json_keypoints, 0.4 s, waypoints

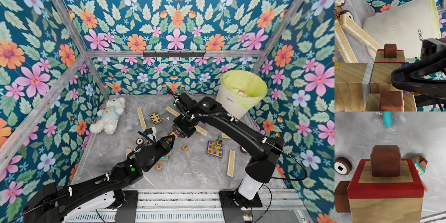R 263 10 234, 6 36 -93, -66 -68 -31, 31. L 236 37 228, 75 -64 -17, -8 -35 94, 31. Camera -46 62 799, 62 0 -78, 0 -100 0
{"right": {"points": [255.6, -34.1, 345.5, 280.1, 27.0, 241.9, 246.4, -7.9, 226.0]}, "left": {"points": [146.1, 113.6, 249.3, 234.0, 28.1, 252.1, 237.9, 45.5, 204.6]}}

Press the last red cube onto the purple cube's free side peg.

{"right": {"points": [252.2, -30.1, 345.5, 265.6, 20.7, 237.1, 252.6, 6.8, 230.8]}, "left": {"points": [145.4, 112.9, 249.7, 234.7, 32.9, 238.6, 236.3, 39.8, 219.9]}}
